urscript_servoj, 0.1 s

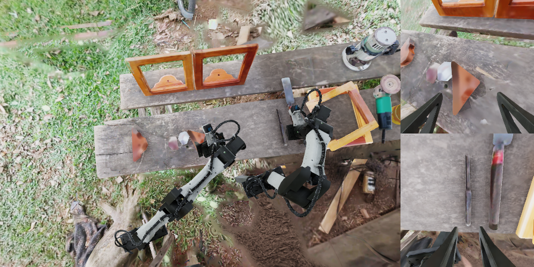R joints -52 81 55 -57 -6 -37, 171 -501 99, 17 -4 -99, -25 -97 -1, 37. L joints -68 146 132 -70 -44 -67, 295 -120 79, 67 20 -72, 9 -98 -18, 92. Camera 154 -36 1093, 17 -7 -98, -38 -92 0
servoj([-0.9068, 1.4062, 0.9571, -0.9880, -0.1103, -0.6516]) # right
rq_move(156) # right
servoj([-1.1890, 2.5525, 2.2956, -1.2277, -0.7669, -1.1774]) # left
rq_move(6) # left

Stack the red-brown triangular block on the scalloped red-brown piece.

servoj([-0.9082, 1.3975, 0.9634, -0.9994, -0.1106, -0.6536]) # right
rq_move(152) # right
servoj([-1.1962, 2.5789, 2.2945, -1.2693, -0.8401, -1.1994]) # left
rq_move(4) # left
